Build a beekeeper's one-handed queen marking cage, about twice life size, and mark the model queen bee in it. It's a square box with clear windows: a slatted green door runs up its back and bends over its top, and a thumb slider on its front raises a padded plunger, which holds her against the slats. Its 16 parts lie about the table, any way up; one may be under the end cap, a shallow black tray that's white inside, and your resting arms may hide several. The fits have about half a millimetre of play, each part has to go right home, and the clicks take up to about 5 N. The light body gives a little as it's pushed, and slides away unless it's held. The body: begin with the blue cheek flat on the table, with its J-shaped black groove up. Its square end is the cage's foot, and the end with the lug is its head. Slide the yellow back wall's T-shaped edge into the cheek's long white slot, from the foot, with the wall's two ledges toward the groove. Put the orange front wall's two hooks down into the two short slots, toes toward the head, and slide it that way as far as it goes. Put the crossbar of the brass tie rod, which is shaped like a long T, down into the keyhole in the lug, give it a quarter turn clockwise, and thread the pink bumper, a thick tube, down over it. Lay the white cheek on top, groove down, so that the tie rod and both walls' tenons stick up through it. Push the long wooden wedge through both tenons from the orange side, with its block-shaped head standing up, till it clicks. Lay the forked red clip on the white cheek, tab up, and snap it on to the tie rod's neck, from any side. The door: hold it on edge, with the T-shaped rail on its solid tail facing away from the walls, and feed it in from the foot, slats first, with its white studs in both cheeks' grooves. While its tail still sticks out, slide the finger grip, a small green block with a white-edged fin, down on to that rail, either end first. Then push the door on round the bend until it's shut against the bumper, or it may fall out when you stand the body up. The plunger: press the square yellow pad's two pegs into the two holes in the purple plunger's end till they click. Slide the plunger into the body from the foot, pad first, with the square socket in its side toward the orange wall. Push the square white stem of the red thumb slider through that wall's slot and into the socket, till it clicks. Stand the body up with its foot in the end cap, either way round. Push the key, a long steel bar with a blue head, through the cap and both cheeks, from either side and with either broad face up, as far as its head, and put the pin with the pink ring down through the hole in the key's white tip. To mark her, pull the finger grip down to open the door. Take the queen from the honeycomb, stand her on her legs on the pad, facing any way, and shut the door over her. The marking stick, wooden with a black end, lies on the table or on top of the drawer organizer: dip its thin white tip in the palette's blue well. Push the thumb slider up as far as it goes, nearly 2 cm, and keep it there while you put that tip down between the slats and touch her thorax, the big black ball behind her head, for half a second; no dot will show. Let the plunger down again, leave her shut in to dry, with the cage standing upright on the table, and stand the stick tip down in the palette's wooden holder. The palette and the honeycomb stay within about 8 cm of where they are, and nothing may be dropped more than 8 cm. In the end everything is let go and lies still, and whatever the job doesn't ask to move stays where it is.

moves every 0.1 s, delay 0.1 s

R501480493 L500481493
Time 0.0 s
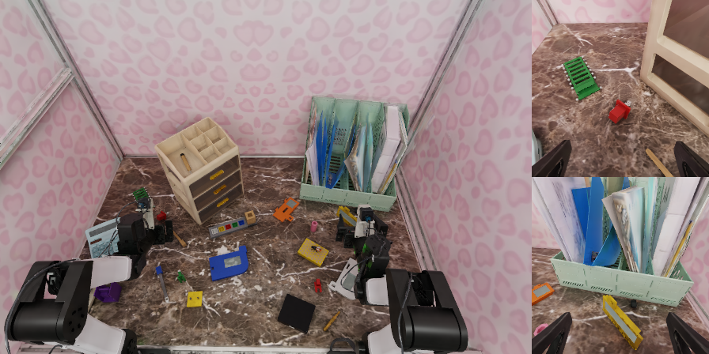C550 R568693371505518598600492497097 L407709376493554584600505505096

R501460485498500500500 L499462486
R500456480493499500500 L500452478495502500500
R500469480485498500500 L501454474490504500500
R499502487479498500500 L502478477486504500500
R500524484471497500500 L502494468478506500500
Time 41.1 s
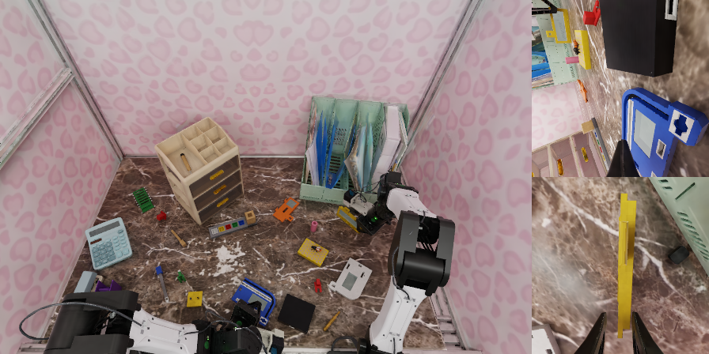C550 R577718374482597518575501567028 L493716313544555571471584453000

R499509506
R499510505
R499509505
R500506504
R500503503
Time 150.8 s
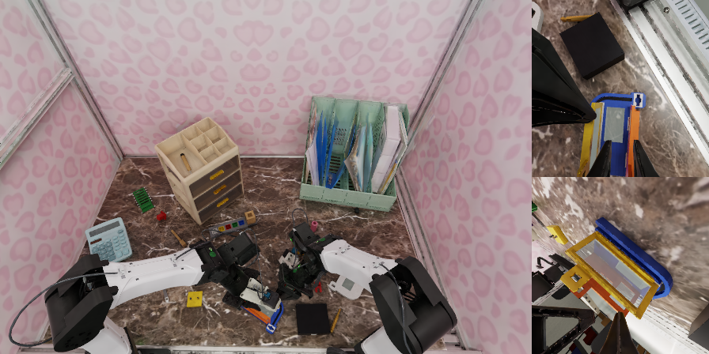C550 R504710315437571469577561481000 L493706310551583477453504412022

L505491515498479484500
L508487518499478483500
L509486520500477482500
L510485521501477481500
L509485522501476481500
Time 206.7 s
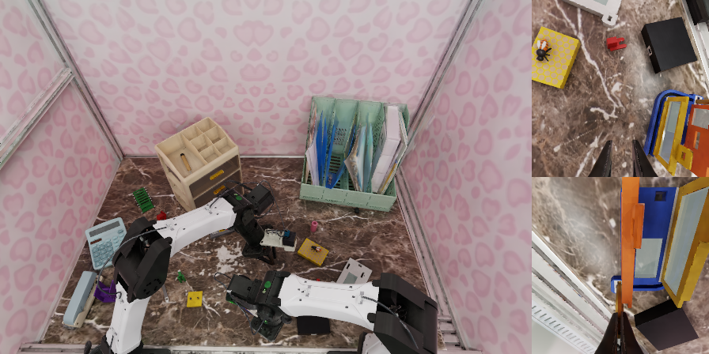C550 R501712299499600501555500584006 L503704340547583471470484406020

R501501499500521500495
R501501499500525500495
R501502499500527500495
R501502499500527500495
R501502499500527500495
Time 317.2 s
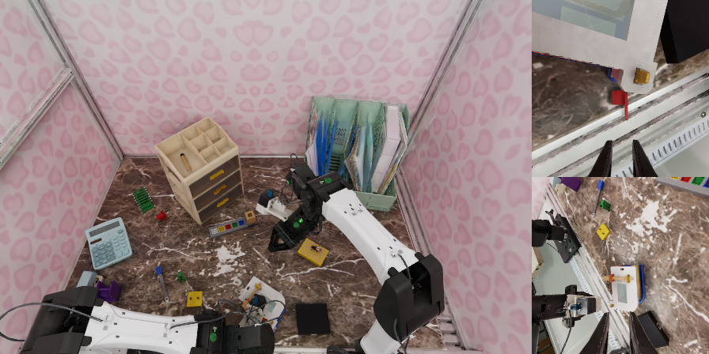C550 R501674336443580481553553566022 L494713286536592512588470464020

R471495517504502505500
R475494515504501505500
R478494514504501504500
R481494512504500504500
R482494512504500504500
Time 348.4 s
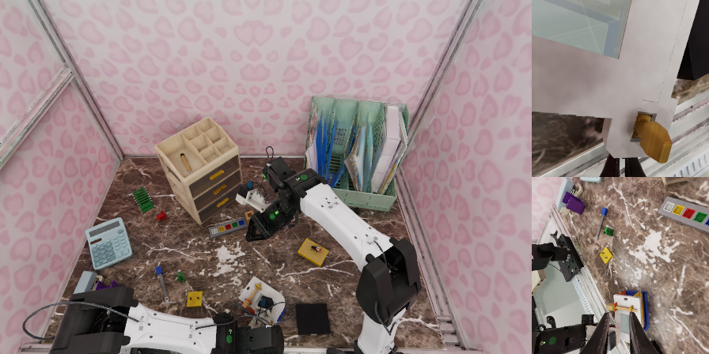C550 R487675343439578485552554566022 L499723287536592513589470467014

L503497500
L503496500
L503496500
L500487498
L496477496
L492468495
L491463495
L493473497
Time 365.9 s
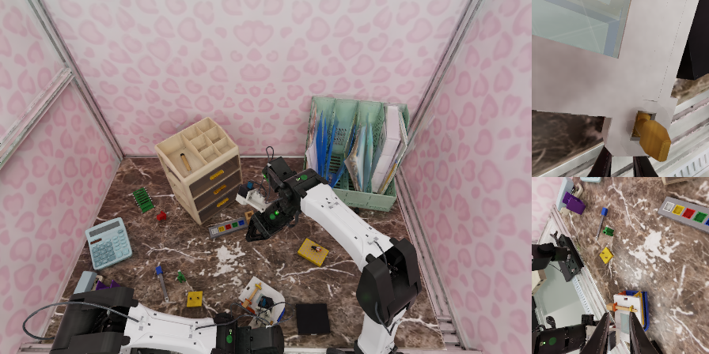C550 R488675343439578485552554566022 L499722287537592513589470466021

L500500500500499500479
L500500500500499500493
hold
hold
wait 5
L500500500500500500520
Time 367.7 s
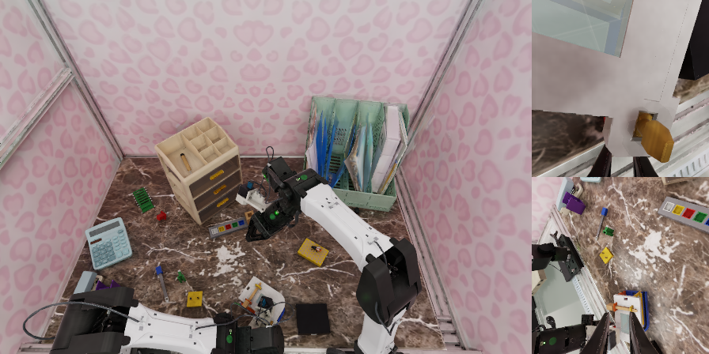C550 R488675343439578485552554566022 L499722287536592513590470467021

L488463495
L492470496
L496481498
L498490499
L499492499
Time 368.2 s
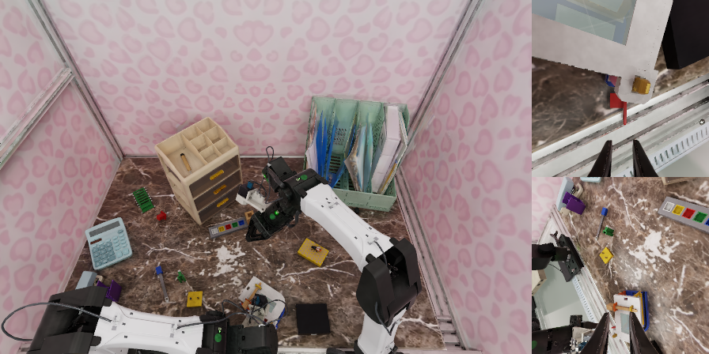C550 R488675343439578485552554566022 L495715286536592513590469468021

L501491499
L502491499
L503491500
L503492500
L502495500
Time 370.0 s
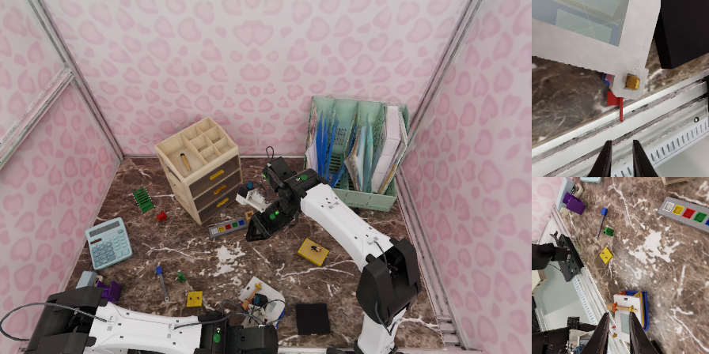C550 R488675343439578485552554566022 L496713286537592513589469467021

L504519503
L504521504
L501518503
L500517504
L499517503
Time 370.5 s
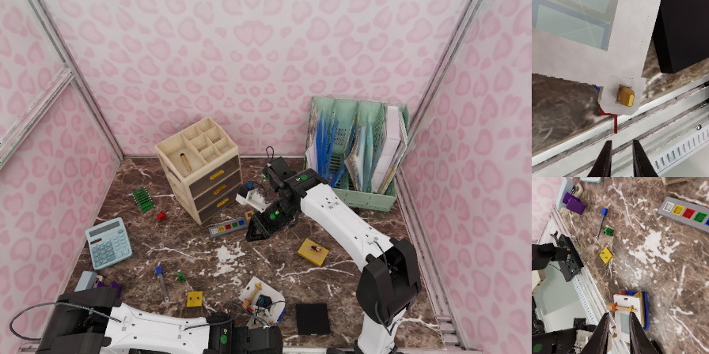C550 R488675343439578485552554566022 L499716286538591514589468468021

L499520503
L498522503500501503500
L498521503500501503500
L497517503
L496514503
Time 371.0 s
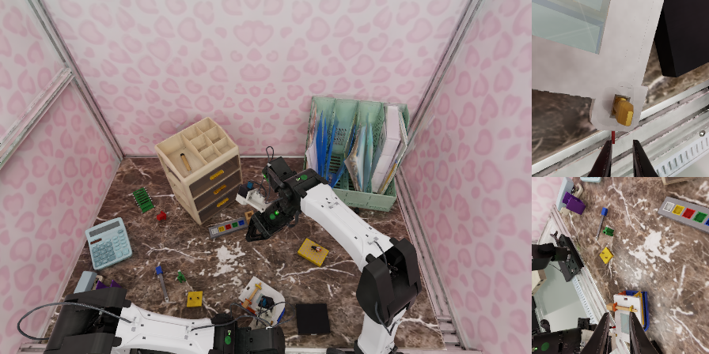C550 R488675343439578485552554566022 L500719286538591514589468468021

L495512503
L494513503
L494513502500501503500
L495511501
L497506500
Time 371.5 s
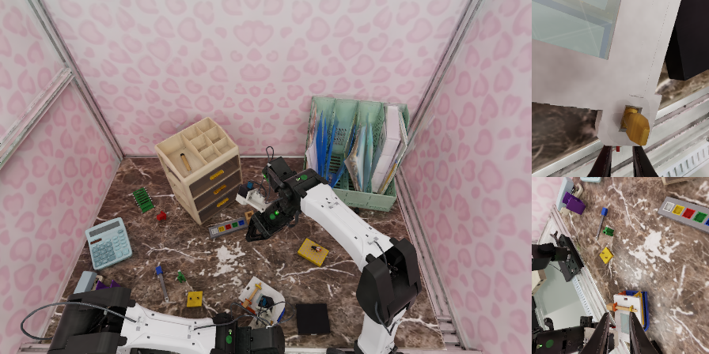C550 R488675343439578485552554566022 L500721287537592514589469467021

hold
hold
L500500499499500500479
L500500499499500500479
L500500499499500500494
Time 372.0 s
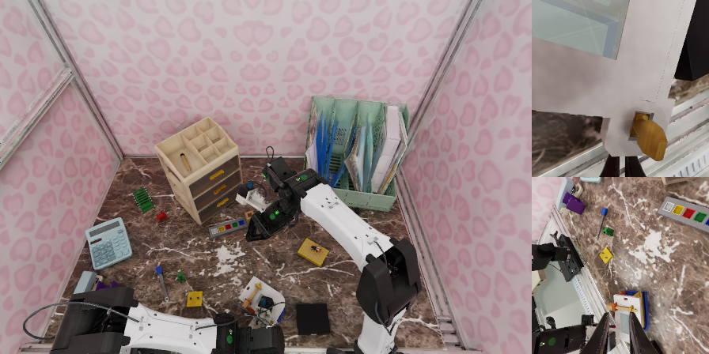C550 R488675343439578485552554566022 L499722287537592514589469467005

hold
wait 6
L500500500500500500520
L500500500500500500520
L500500500500500500515
hold
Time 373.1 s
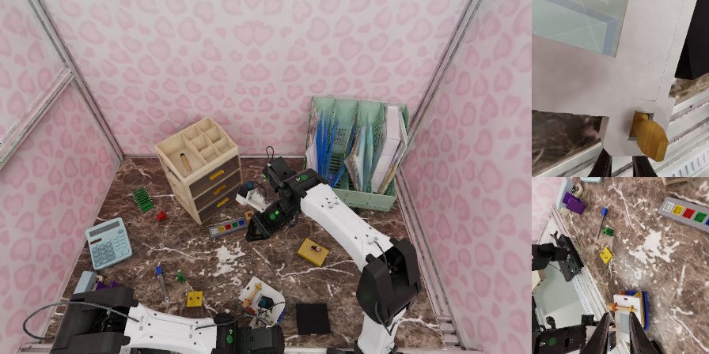C550 R488675343439578485552554566022 L499722287537592513589469467020

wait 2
L496491498
L492481496
L488472494
L488464494
L491472495
L495483496
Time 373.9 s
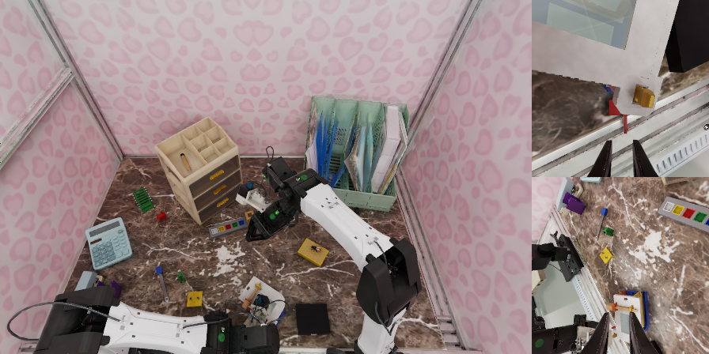C550 R488675343439578485552554566022 L496716286537592513589469467021

L498490498
L500491498
L503491499
L504490499
L504490499
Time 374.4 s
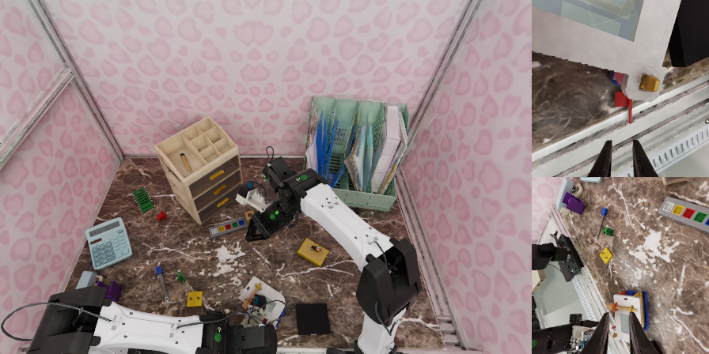C550 R488675343439578485552554566022 L494715286535593512590471467021

L503492500
L501495501
hold
hold
hold
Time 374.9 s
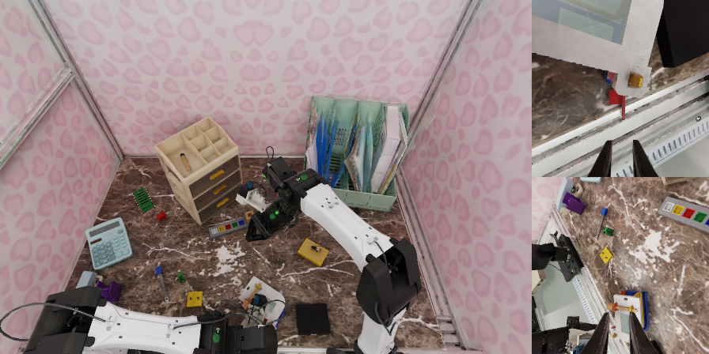C550 R488675343439578485552554566022 L495713286536592513589469467021

hold
L501500500
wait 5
L503507502
L506514504
L506513503
L505518503
L504518503
L504519504
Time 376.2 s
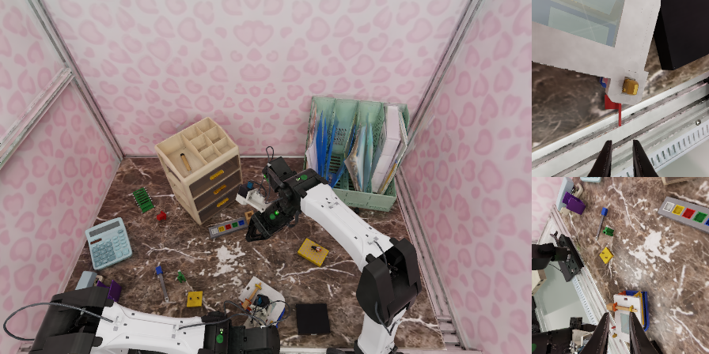C550 R488675343439578485552554566022 L497715286538592513589468467021

L501518503
L500517503
L499517503
L499520503
L498521503
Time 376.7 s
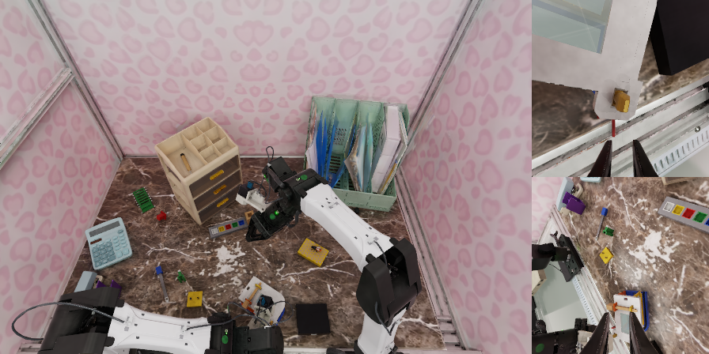C550 R488675343439578485552554566022 L500717286539591514589467467021

L498520503
L496517503
L495515502
L494513502500501503500
L493514501500501503500
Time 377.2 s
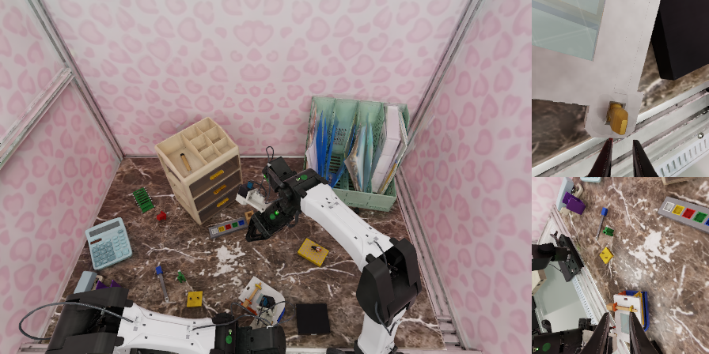C550 R488675343439578485552554566022 L501719287539591514589467468021

L492514501500501504500
L492514501500501504500
L493512501500501503500
L496506501
L499502501
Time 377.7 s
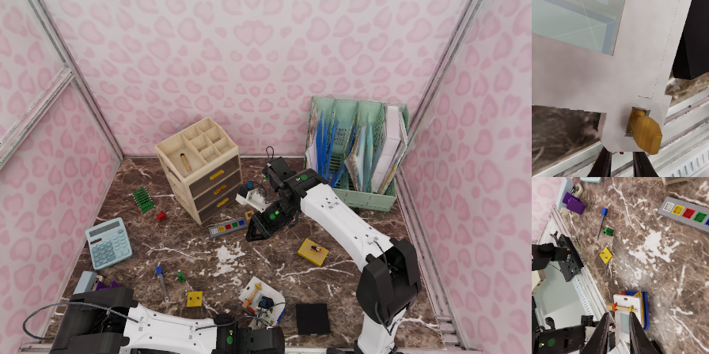C550 R488675343439578485552554566022 L499722287536592514589470467021

hold
hold
hold
hold
L500500499499500501479
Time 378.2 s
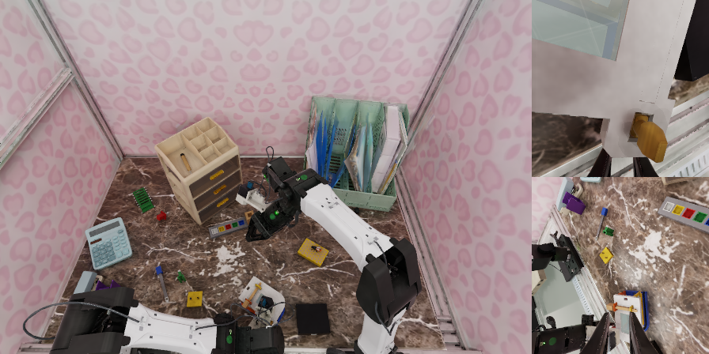C550 R488675343439578485552554566022 L499722287537592514589469466021

L500500499499500500479
L500500499499500500493
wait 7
L499485500
L499470500
L500461500
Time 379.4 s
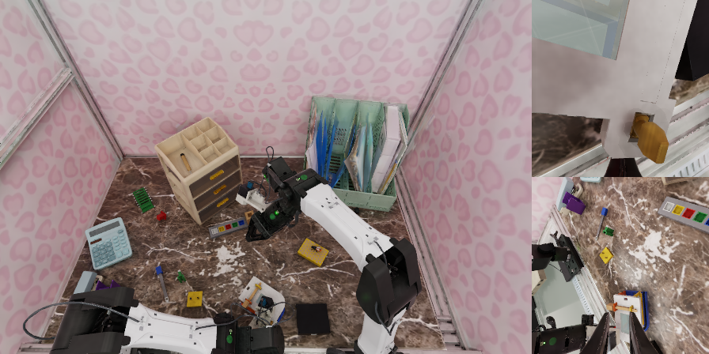C550 R488675343439578485552554566022 L499722287536592513589470467002

L497451500504502499499
L491448500507505500499
L482449499509507502499
L485463500509506502499
L484464500510507503499
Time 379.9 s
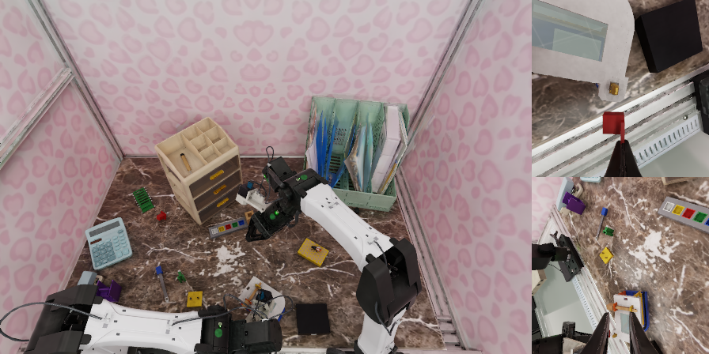C550 R488675343439578485552554566022 L497706287538592514588470463002

L482462502512508503499
L481452502513509502499
L486459503511506500499
L487458507513508501499
L484460510515509503499
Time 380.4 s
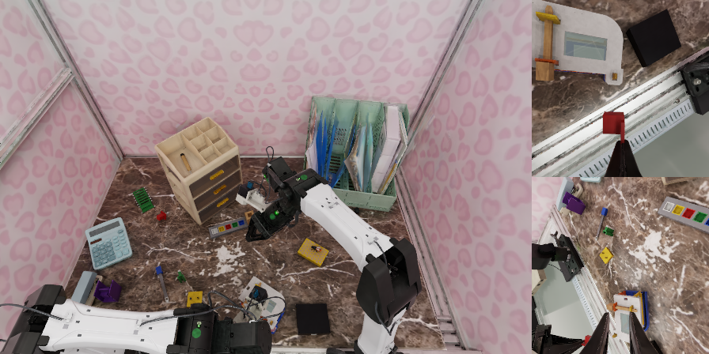C550 R488675343439578485552554566022 L492694286538591519584475452002

L486461509515509503499
L488456516517512502499
L490456523520514502499
L491456529522516503499
L493455532524517503499
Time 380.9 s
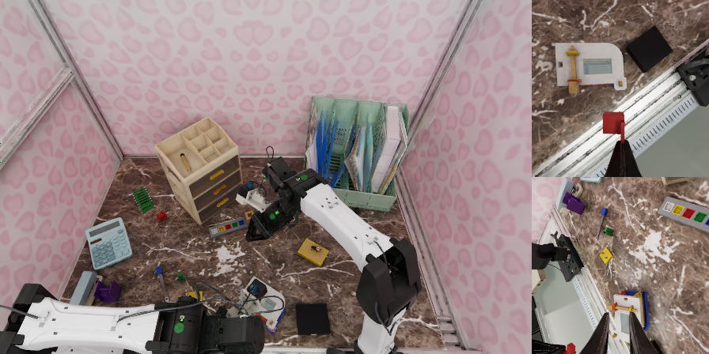C550 R488675343439578485552554566022 L489682290538588527577486438002

L494454533525517503499
L495453533525518503499
L494456533525518503499
L494457533525519502499
L492466532526519502499
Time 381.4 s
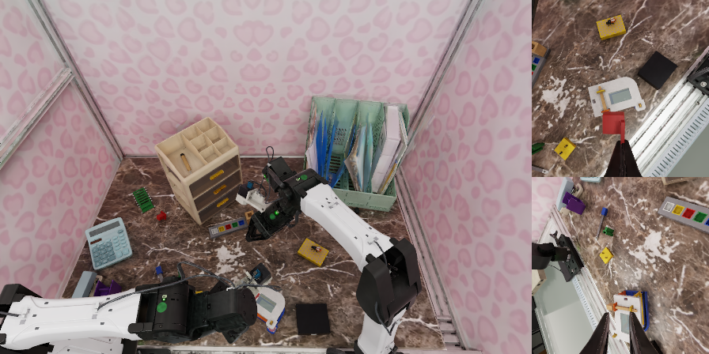C550 R488675343439578485552554566022 L488670302541582540562507422002

L494472532526519501499
L493486532526519500499
L492498532525519501499
L492507532525520500499
L496508531525521498499
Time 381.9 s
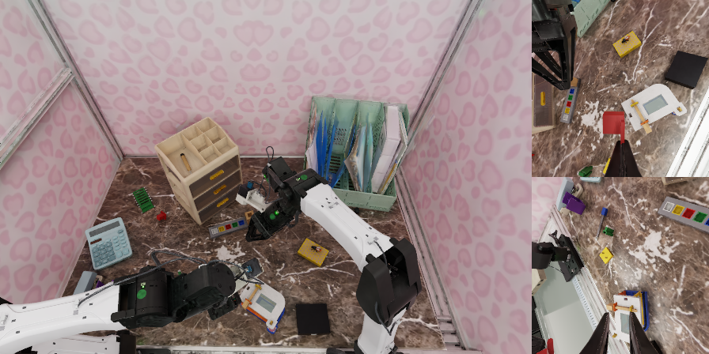C550 R488675343439578485552554566022 L482670314546574550543531415002

L504498520520517496499
L507495520520518494499
L507496523521519494499
L503496519517514494499
L503497519519516495499
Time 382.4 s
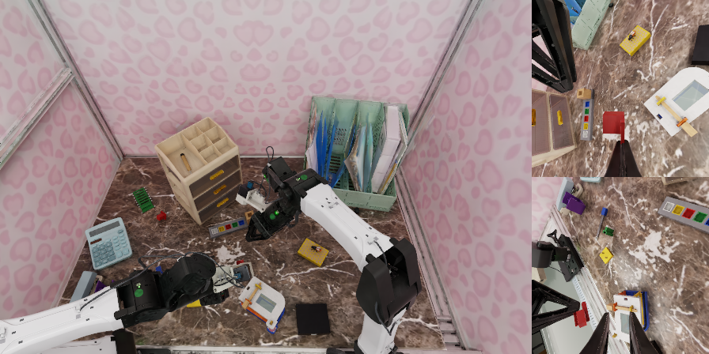C550 R488675343439578485552554566022 L476681324552566554525549416002

L505497521522519494499
L504495518518515494499
L503496519520517494499
L507493520522519493499
L505494518519516494499
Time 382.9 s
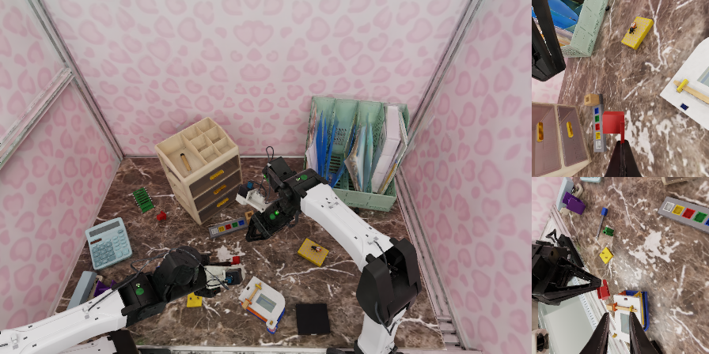C550 R488675343439578485552554566022 L472689332559559555511561422002

R494507498500500500506 L506493516519516495499
R489512496500500500506 L509489514519516494499
R487516495 L506492514518514495499
R487517494 L506492511516513496499
R489513496 L509487509514511495499
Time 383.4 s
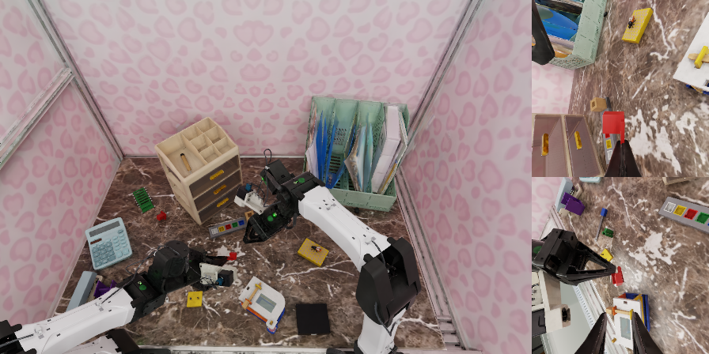C550 R486677343438577485552554566027 L469696338566553554500571430002

R491512498 L509483506511508494499
R492512499 L509483503509506494499
R492513498 L508484501507504495499
R492514497 L507486501506503496499
R492514497 L505488501505502496499
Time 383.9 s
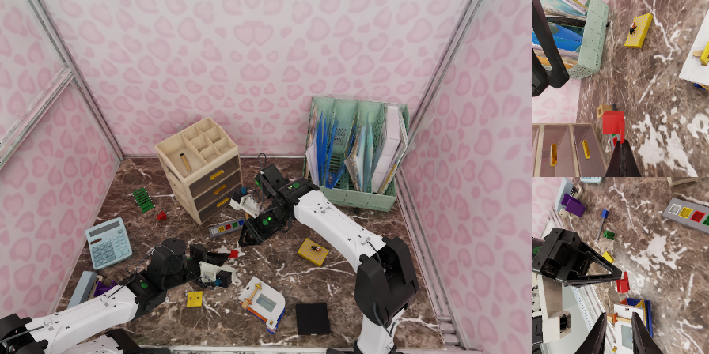C550 R483680342437577486551554566027 L470695340570548553497576435002

R494514497 L505488500504502496499
R496511498 L505490500503502496499
R497509498 L503492500502501497499
R498507498 L502494500
R498507498 L501497499
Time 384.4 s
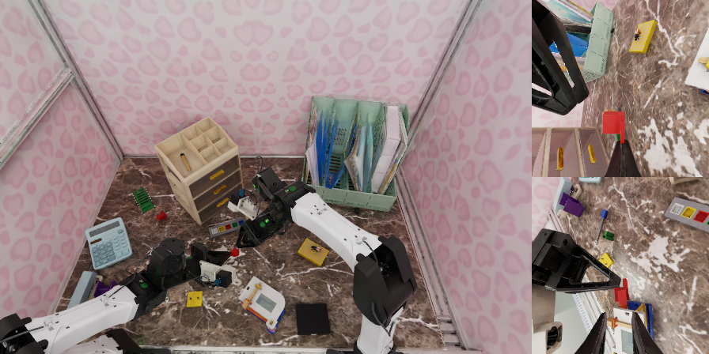C550 R481681342437577486551554566027 L472693340572544553498578437002

R499507497
R499507497
R499507497
R500505499
R500502500
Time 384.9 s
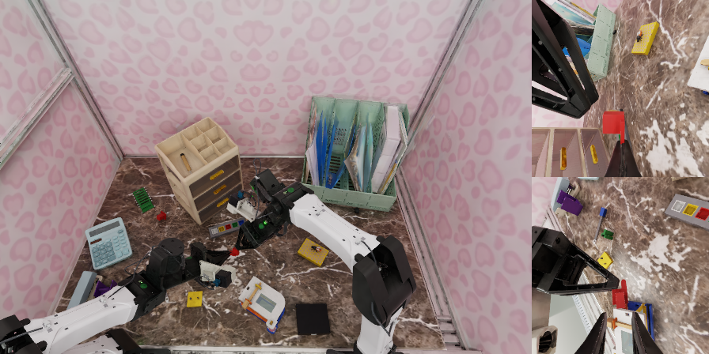C550 R481683341438577486552554566027 L472692340573543553499578438002

hold
hold
hold
R500503499500496502500
R500506499501493505500
R497509497500493505500
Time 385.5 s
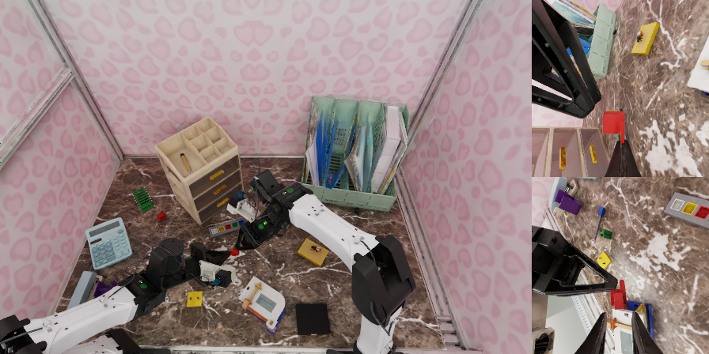C550 R481684341439578485552554566027 L472692340573543553499578438002

R494508496500494504500
R492504497500496504500
R493501498501497504500
R493502497500497503500
R492503496500497503500
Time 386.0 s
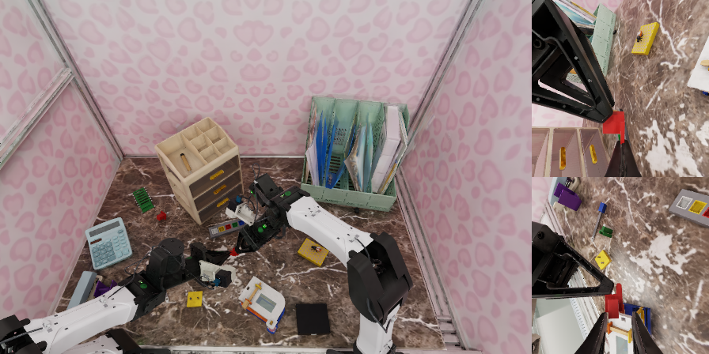C550 R480688341438577483549554568027 L472692340573543553499578438002

R491504496500498503500
R493503496
R495501497
R496498498
R497498498
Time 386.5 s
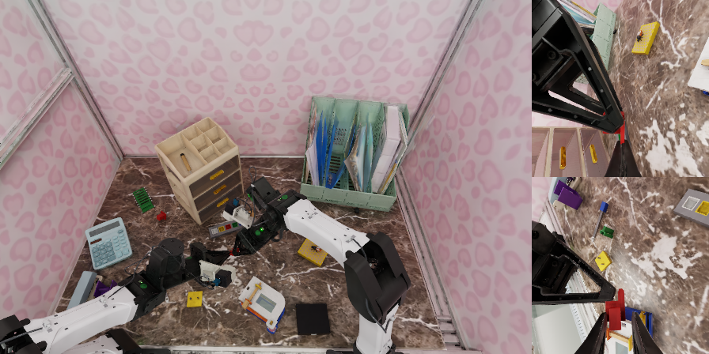C550 R478689340438576483547554570027 L471692340573543553499578438002

R498498498
R498498498
R498498498
R499498498
R499499499
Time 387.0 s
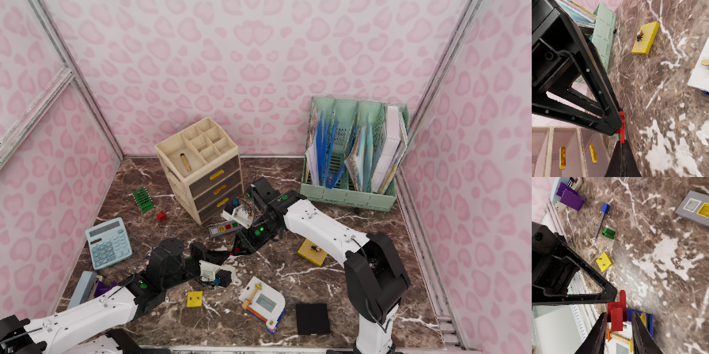C550 R477689340437576483547555569027 L471692340573543553499578438002

hold
hold
R500500500500500500473
R500500500500500499473
R500500500500500499490
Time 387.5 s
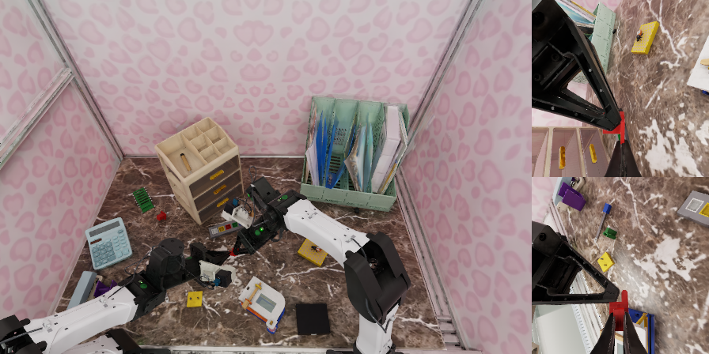C550 R477689340436575482546555569010 L471692340573543553499578437002

R500500500500500499491
R500500500500500499491
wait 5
L500499501501500500514
L500499501501500500514
L500499501501501500511
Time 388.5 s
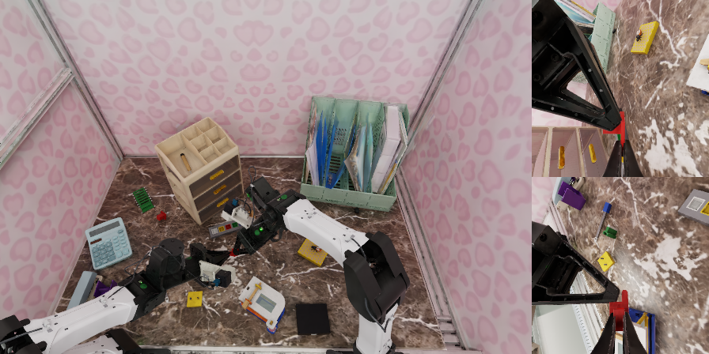C550 R477689339437575481546556569010 L471692340573544553499578437009

R501499503
R500498504
R500498504
R500498503 L496496496
R500499503 L491493492
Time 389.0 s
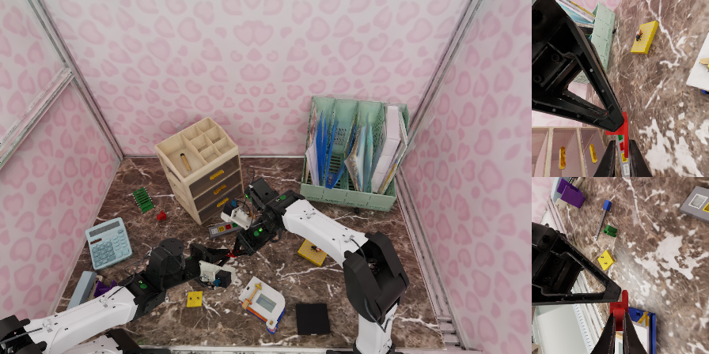C550 R477689339438576481546555569010 L471692340573544553499578438014

R500499502 L488492490
L490497491
L492501493
L492506492496500502500
L491505492496500502500
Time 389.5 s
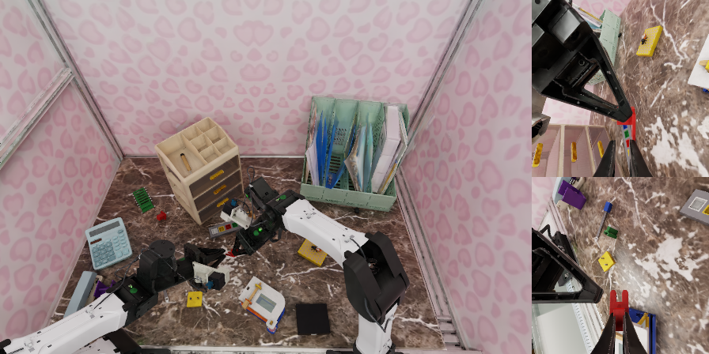C550 R476689339437575482546555569010 L469688338574540554500580440015

L491503491497500502500
L491504492497500502500
L491505492496500502500
L493507494496500502500
L495508495496501502500
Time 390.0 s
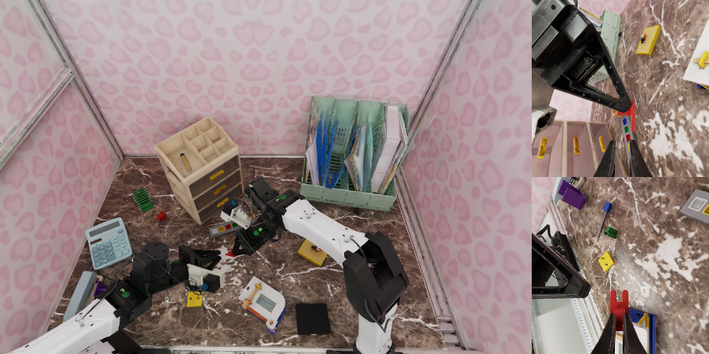C550 R477689339437575482546555569009 L466686336573541555500580440015

L497508496496501502500
L497507497497501501500
L498505497
L498504497
L499504497
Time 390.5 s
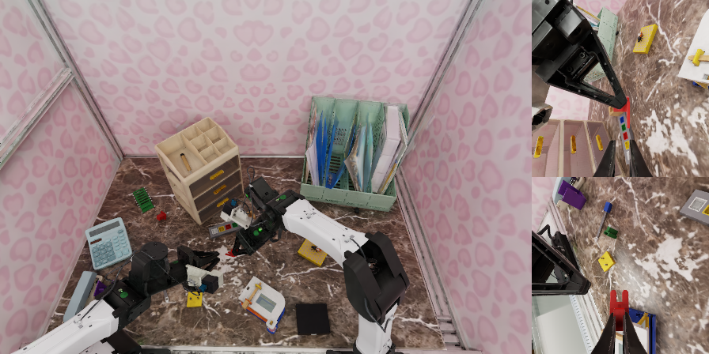C550 R476689339437575482546555570009 L465687336573542554499579439015

L499503498
L499502499
hold
hold
hold
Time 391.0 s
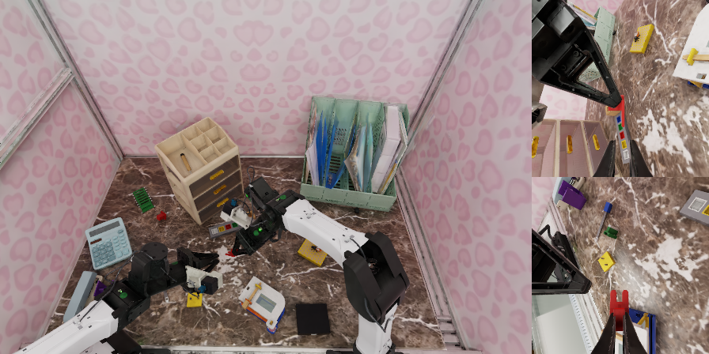C550 R476689339437575482546555570009 L465688335573543553498578438015

hold
R508503487504504499491
R515506475509508498491
R516502472510509498491
R510490474515511500492
R507489479518513501492
R509495481515513499492
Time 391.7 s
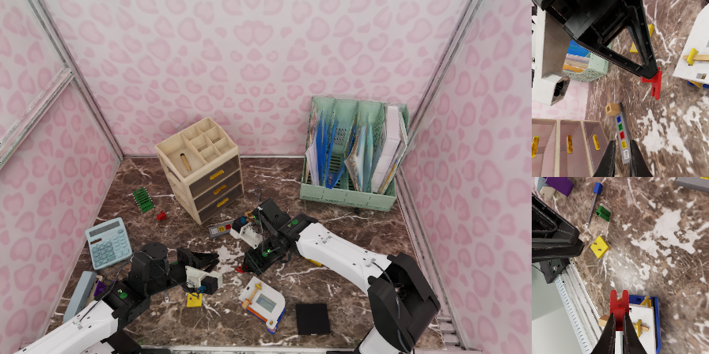C550 R484693328440580493554547570009 L465688335573543553498578438015

R511497480515514499492
R512497481516516499492
R512498482514515499491
R513496481515516499491
R514496482516518499491
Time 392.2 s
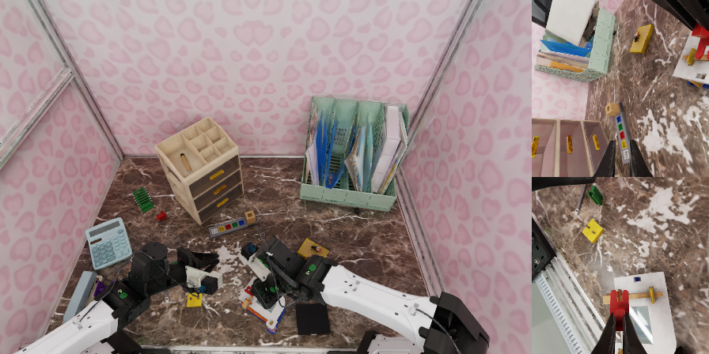C550 R490695315445582513564532570009 L465688335573543553498578438015

R514499482514516499492
R517499483514518500492 L503501499495495499485
R519499483515520499491 L505503497491491499485
R518499483514518499491 L505503497489489499500
R522499483514520499492 L504502499487486498500
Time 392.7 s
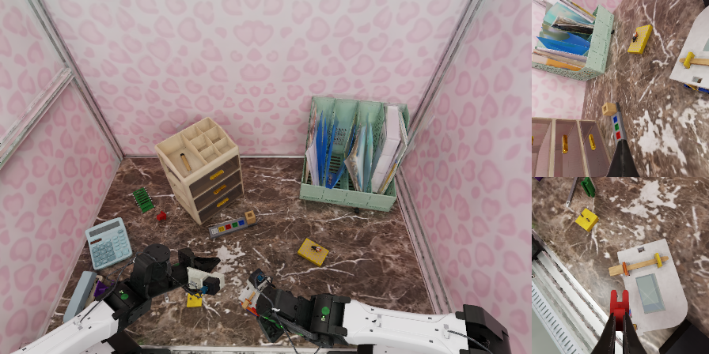C550 R495697301450581531572518567009 L466689333572546552500575434000

R526501484515522498492 L503499502486482498500
R526501485515520498492 L503497503488483497500
R528503485516522498492 L503499504487482497500
R530504486517523498492 L502501503485480497500
R524499490515520500492 L503499503487483498500
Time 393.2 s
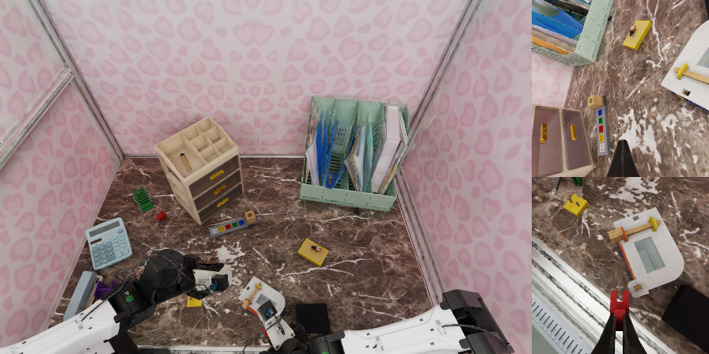C550 R502701288462578549581504558009 L468691331565554554511564424000

R512502505511516504492 L503498502486481497500
R502508518508513507492 L503499502485479497500
R499507517506508506492 L505501500483478497500
R499504512506505504492 L505502499482477497500
R496496506505503505492 L503502499481476498500
